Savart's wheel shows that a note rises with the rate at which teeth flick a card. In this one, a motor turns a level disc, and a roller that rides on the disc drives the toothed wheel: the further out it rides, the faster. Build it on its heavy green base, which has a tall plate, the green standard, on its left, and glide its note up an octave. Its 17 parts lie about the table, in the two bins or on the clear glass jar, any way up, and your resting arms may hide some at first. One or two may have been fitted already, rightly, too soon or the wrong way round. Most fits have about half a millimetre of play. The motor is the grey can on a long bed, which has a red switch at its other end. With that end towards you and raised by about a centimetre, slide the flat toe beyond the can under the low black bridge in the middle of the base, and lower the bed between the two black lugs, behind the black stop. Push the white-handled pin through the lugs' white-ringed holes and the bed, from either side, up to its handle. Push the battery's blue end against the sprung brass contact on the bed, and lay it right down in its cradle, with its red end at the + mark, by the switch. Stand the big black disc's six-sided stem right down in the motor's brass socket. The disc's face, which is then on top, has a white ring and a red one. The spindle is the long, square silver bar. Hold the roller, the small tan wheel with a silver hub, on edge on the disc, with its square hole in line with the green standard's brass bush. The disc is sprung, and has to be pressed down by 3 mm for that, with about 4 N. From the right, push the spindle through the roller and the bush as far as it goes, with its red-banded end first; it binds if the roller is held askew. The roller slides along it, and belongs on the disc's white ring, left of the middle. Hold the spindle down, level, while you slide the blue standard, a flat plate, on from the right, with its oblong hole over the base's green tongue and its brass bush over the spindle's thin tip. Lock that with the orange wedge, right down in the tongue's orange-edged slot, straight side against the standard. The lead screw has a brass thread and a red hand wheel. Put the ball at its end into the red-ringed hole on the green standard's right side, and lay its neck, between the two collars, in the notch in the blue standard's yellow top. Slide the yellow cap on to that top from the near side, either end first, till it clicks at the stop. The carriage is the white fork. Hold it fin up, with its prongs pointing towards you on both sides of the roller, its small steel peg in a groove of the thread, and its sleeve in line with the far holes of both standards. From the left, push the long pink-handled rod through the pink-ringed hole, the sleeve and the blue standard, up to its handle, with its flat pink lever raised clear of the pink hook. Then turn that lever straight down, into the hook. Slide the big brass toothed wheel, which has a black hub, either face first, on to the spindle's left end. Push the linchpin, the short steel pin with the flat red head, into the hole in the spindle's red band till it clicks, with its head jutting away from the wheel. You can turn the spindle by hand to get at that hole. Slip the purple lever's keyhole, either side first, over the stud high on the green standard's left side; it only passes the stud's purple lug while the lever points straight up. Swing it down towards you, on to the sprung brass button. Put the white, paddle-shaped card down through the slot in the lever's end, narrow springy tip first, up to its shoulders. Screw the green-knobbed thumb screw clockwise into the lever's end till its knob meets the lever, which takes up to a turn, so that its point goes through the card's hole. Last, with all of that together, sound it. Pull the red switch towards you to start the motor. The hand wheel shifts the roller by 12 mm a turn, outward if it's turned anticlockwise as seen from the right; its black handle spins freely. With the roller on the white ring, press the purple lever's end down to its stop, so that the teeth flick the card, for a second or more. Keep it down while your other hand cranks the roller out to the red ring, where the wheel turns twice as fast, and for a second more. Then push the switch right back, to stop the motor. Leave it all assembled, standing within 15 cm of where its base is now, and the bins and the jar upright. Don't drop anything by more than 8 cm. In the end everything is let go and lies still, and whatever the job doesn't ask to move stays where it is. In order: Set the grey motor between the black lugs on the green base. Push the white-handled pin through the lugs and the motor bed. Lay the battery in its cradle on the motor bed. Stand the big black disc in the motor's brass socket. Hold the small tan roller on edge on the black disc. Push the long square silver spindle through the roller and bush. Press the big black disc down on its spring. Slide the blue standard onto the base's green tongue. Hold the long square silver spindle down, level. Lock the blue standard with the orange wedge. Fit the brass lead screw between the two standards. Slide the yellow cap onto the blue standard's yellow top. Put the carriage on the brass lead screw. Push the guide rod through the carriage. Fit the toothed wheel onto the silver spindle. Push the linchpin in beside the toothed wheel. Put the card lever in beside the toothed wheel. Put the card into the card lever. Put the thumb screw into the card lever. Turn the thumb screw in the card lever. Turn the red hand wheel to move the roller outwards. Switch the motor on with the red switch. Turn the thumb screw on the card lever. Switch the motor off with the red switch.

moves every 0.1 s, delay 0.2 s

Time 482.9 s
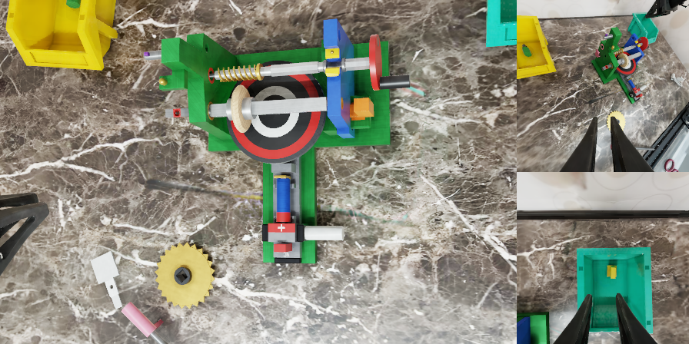C571 R518646322505590544600498492033 L398626254551572548583474451018

R513511504500508498500
R514510503500506497500
R514508503500505497500
R514511502499505496500
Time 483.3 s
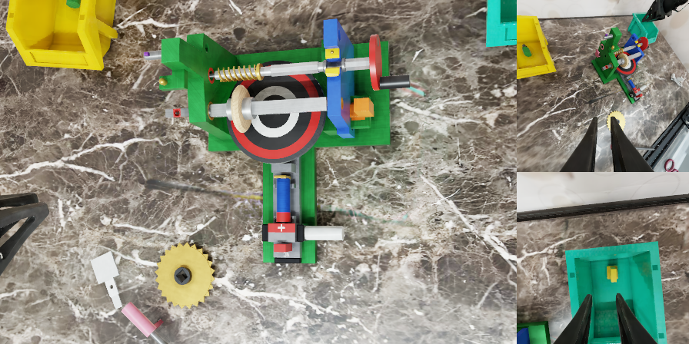C571 R519649323506590543599500486033 L398626254551572548583474451018

R513514501499504496500
R512515502499504496500
R513513502500504496500
R512509502500504496500
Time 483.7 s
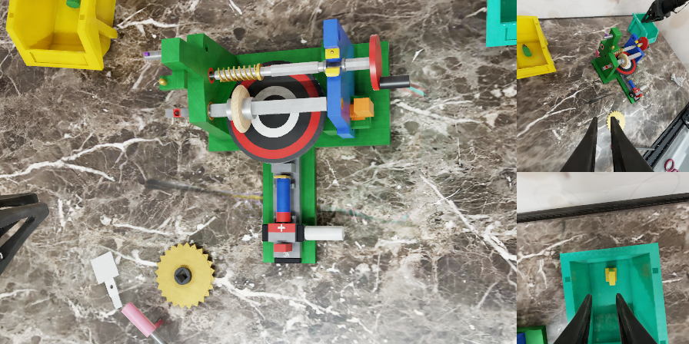C571 R519652324506590543599500486033 L398626254551572548583474451018

R513508500500504496500
R512505500500504496500
R512505499499504496500
R512502499500504496500
